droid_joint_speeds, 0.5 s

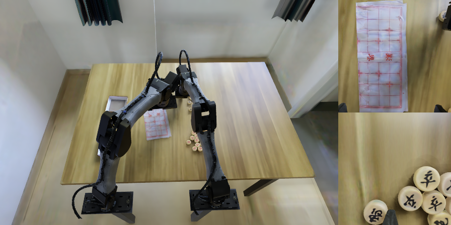R joints 11 157 146 -62 4 10, 576 -133 16, 30 -1 -96, -1 -100 1, 0. L joints -35 119 109 -63 -15 -39, 410 -6 156, 39 4 -92, 10 -99 0, 92. Camera -157 -13 932, 56 -3 -83, -3 -100 2

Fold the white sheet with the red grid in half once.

[0.00, 0.02, 0.04, -0.03, -0.01, 0.01, 1.00, 0.00, 0.00, 0.00, 0.00, 0.00, 0.00, 0.00]
